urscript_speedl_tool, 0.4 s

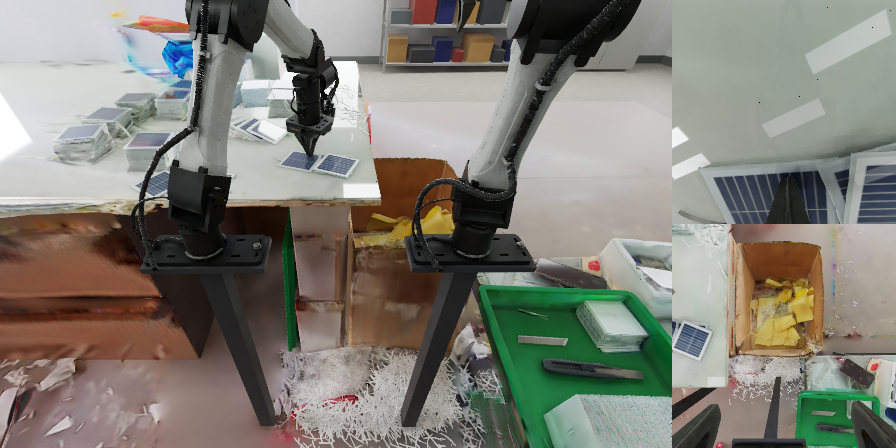R 273 101 686, 0 88 47, 100 -1 2, 92. L -70 409 790, -2 100 7, 88 5 -47, 0. Camera 1205, 0 64 77, 100 0 0

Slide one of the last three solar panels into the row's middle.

speedl(in_tool([0.000, 0.000, 0.000, 0.00, 0.00, 0.00]), a=5) # right
rq_move(3) # right
speedl(in_tool([-0.070, -0.018, -0.003, 0.00, -0.01, 0.00]), a=5) # left
rq_move(255) # left
